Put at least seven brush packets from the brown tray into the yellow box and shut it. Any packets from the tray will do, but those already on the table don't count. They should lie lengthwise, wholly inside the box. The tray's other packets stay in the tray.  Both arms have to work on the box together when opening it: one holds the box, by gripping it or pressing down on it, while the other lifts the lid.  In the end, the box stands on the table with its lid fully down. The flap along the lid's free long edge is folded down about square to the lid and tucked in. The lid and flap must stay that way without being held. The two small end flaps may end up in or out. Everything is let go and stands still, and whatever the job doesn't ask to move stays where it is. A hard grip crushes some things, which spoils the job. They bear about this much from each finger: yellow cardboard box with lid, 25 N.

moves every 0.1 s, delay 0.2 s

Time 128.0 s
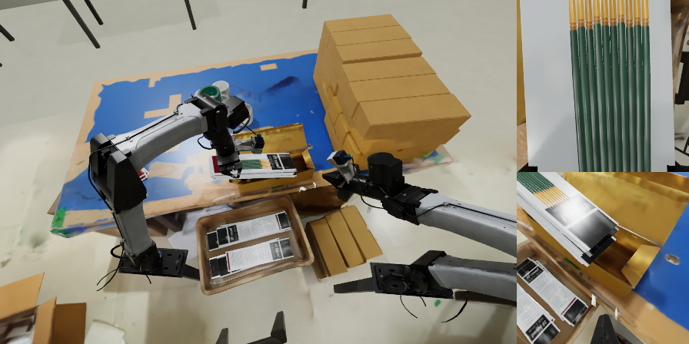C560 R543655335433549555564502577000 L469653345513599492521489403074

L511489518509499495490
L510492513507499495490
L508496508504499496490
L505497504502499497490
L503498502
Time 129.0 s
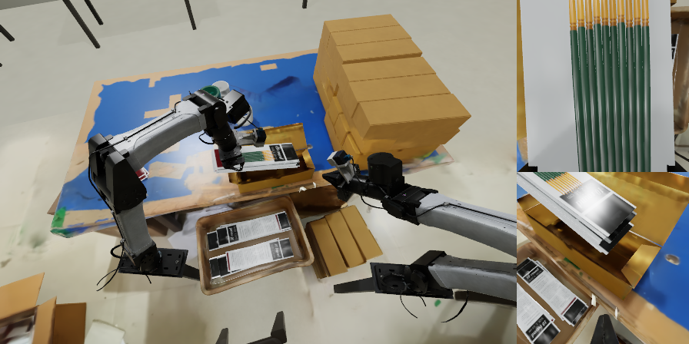C560 R543655335433549555564502577000 L472650350516599501522498402074

L501499498
L500499498
L500499498
L500498499
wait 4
L501506500
L502513500500501501490
L504522501
L504530502
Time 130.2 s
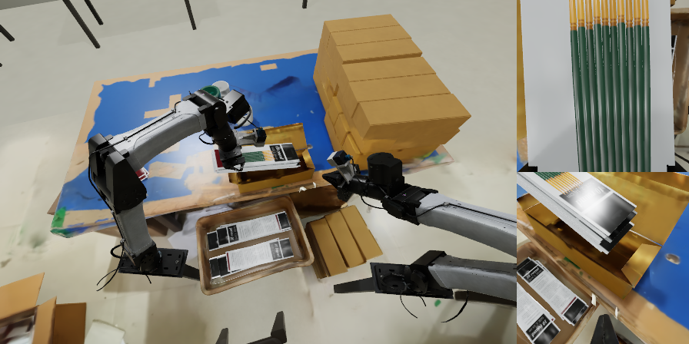C560 R544655335433549555564502577000 L472650350517599501522497402074

L505535502500501503490
L507538502
L508538503500501503490
L506541504499500504490
L503536504499500504490
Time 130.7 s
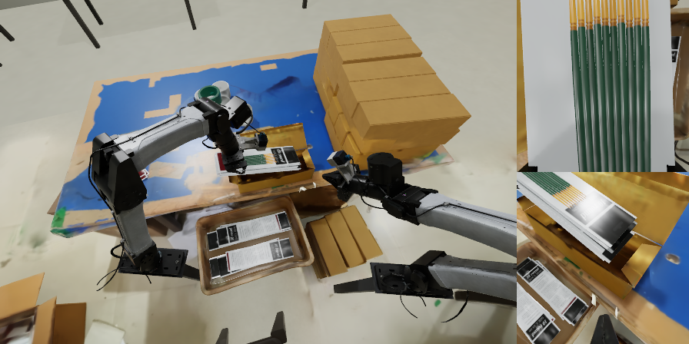C560 R544655335433549555564502577000 L474656351517598502521498402074

L500529503499500504490
L499523501499500504490
L498520501499500504490
L504520501498500505490
L510521502498500505490
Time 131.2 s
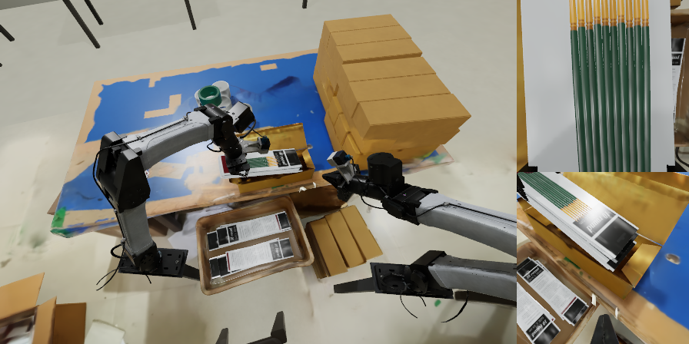C560 R544655335433549555564502577000 L475661351518598502521498402074

L516518504499500504490
L519515504499500504490
L519513503499500504490
L518510504499499504490
L518507505499499504490
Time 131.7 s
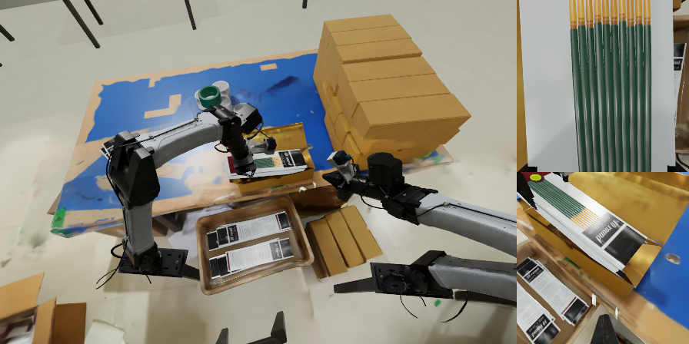C560 R544655335433549555564502577000 L481664353517598501520498402074

L517507505499499504490
L514509504499499504490
L510511501499499505490
L504510500499499505490
L501509501499499505490
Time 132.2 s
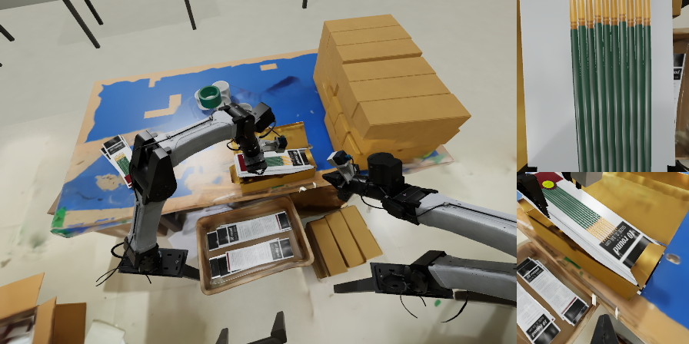C560 R544655335433549555564502577000 L489664355517599501520498402074

L498509501499500504490
L498509501499500504490
L498509501500500504490
L498509501500500504490
L498508501500500503490
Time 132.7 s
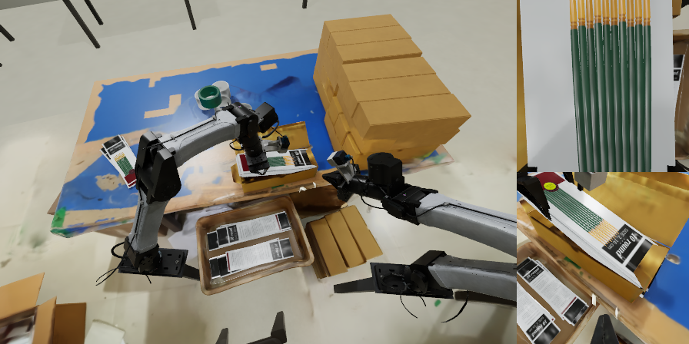C560 R544655335433549555564502577000 L490664354516599501521497402074

L499505500
hold
hold
hold
hold
